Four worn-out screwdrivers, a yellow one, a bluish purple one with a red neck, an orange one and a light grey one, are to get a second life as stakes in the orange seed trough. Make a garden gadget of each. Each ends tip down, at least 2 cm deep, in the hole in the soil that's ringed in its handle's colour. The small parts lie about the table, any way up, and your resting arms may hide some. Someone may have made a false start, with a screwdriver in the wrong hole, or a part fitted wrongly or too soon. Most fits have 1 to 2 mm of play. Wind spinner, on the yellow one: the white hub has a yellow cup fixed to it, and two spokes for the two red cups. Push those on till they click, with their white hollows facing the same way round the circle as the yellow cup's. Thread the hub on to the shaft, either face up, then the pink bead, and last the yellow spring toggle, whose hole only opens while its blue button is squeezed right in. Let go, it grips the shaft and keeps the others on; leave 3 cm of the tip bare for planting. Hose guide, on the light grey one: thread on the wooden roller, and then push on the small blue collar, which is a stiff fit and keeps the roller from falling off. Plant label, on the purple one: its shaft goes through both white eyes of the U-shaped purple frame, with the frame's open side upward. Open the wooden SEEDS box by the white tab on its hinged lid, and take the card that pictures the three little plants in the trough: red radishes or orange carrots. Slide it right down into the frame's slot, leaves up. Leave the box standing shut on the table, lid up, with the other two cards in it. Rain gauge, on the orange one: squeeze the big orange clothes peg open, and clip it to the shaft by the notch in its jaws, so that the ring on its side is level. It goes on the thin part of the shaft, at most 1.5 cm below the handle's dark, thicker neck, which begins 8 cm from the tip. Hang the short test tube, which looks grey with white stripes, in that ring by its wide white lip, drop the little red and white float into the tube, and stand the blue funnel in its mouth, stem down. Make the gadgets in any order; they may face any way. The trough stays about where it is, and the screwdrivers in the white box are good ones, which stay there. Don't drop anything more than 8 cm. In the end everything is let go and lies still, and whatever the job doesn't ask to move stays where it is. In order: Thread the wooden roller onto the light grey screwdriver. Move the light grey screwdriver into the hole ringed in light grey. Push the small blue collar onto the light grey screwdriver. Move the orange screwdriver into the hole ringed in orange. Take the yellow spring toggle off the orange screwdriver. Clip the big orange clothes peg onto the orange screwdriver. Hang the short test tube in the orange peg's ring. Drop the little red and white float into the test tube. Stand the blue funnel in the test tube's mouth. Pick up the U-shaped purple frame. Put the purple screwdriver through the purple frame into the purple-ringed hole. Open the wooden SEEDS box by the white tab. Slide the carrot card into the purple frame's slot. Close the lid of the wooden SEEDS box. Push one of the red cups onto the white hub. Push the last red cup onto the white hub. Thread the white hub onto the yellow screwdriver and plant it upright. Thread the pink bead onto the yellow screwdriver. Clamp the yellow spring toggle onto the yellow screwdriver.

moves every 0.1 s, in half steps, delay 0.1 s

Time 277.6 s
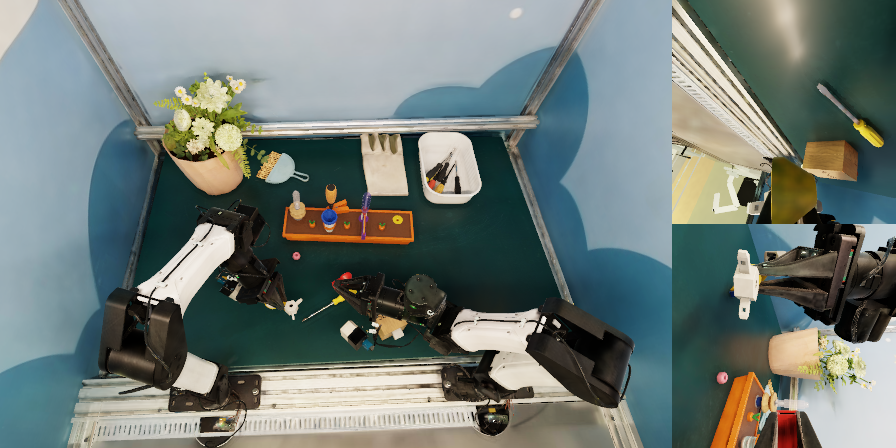C561 R503697321408515535490402517014 L474705313550580467530520593012

R453502522534500510490 L517474537555534490490
R445468501529498516490 L516480533539522492490
R443464486522498515490 L514482529531514493490
R454478480515500508490 L511484526524510495490
R464496483509502502490 L513484525521508495490
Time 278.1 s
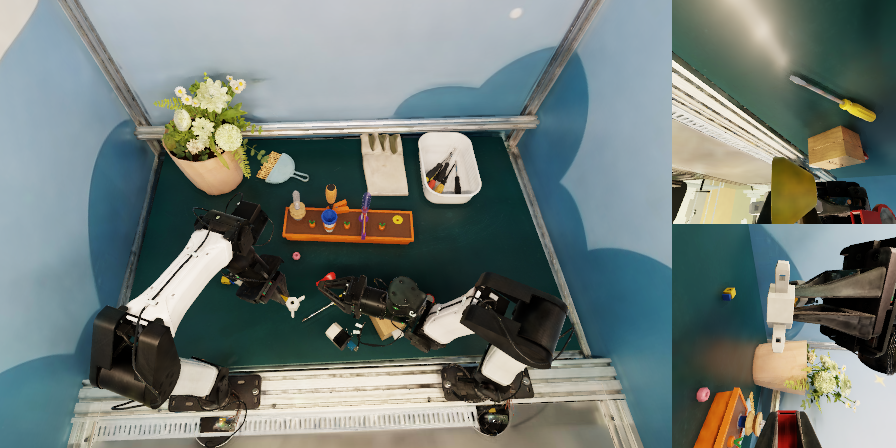C561 R493699320405507531493400502014 L475702315548584475544502590012

R483506498507506498490 L511484524521508495490
R492510509506506497490 L511484524521506495490
R499508513503508497490 L511484521518506495490
R499508513503506497490 L508488515514504496490
R499510513503506497490 L503494508507502498490
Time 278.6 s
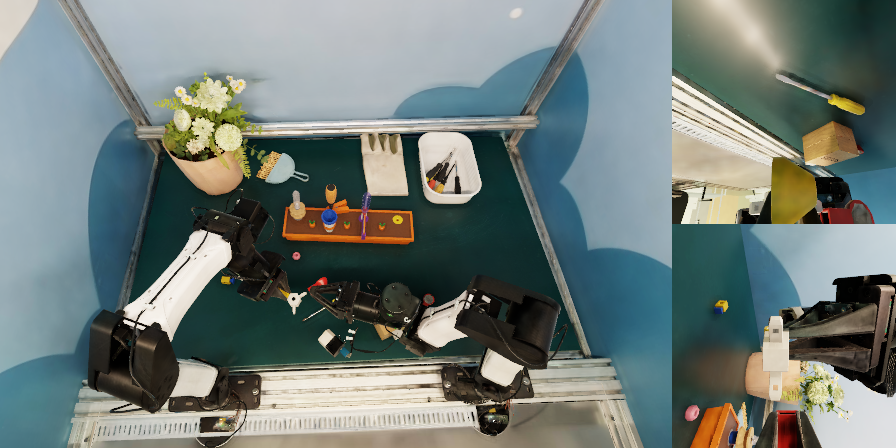C561 R490698317405505530494400500014 L476701317549585480546494589012

R499510513503506497490
R501508511503506497490
R500504508
R502500504
hold
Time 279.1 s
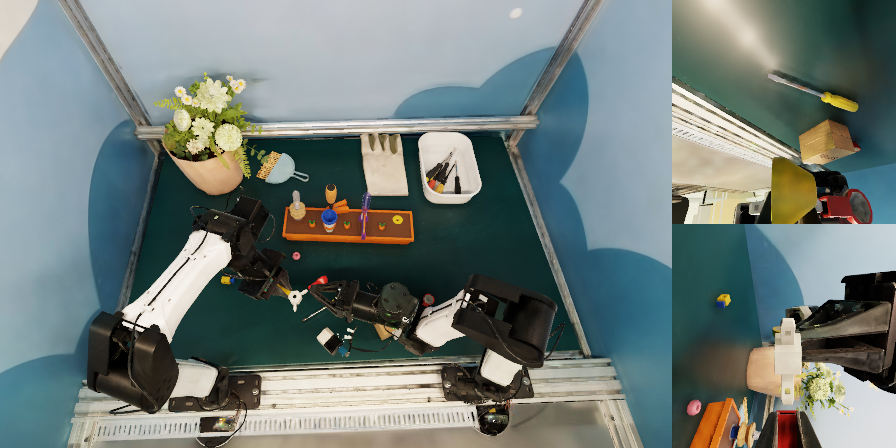C561 R490699319406506533493400499014 L476700318549585482547492588012

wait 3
R497502497
R493502496
R488502495
R485500492500502500490
R484498488
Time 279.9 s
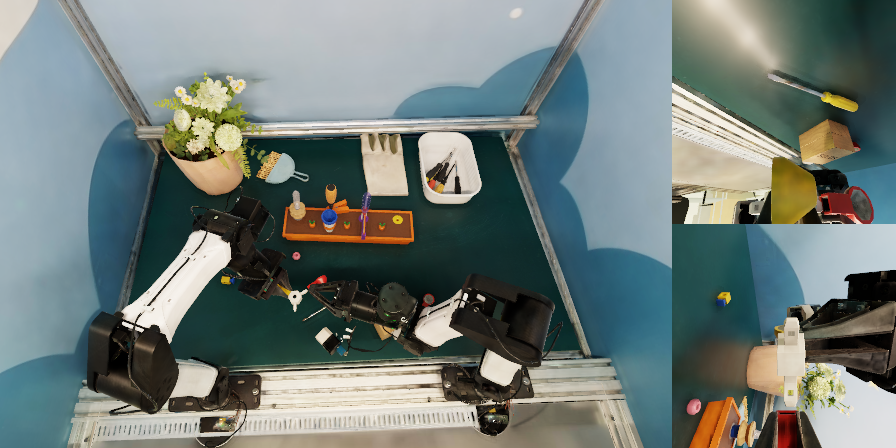C561 R489700319406506533493400499014 L476700318549585482547492588012

R484500488
R483502490
R480504490
R480504487499498499490
R477502484
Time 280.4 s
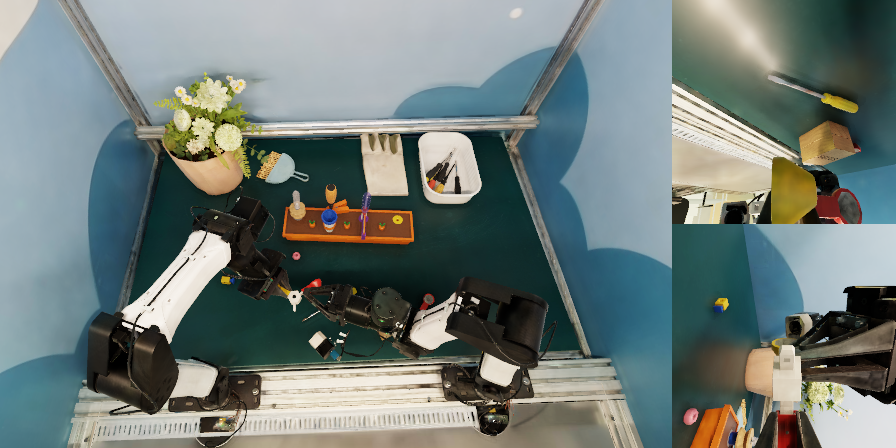C561 R486700317406506534493400498014 L476700318549586482547492588012

R482502487
R488502489
R493500493 L504498498
R491500492 L504498498
R492500490 L504498498
R492500490 L504498498
